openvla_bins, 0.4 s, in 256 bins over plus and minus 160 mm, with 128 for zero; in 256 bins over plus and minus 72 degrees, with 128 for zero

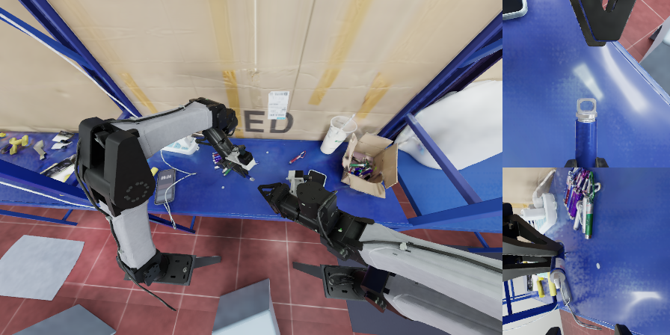R 42 78 465, -66 -26 70, 42 65 63, 34. L -25 21 507, 54 74 39, -66 67 -35, 12. Camera 550, -3 -52 -85

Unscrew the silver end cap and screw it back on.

128 128 129 128 128 128 94 129 128 128 128 128 128 0
